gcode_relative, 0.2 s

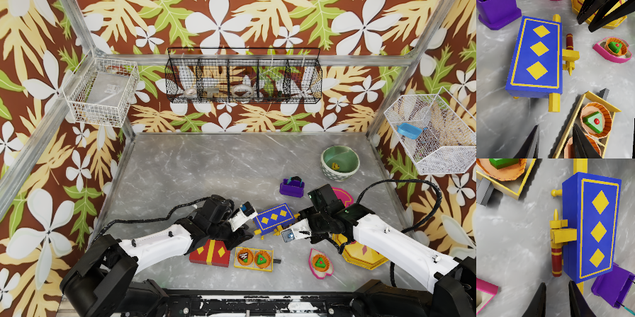R 230 -139 92, 27 36 -89, 85 34 40, 21. L 214 30 86, 20 -74 -64, -90 -39 17, 33. Camera -117 59 888, 63 0 -78, 0 -100 0

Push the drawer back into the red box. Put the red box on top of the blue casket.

T1 G91 G1 X-18.6 Y10.9 Z-0.1 A10.0 B5.8 C-5.2 S20.6
T2 G91 G1 X-8.5 Y32.2 Z7.0 A7.1 B-2.1 C-4.1 S37.8
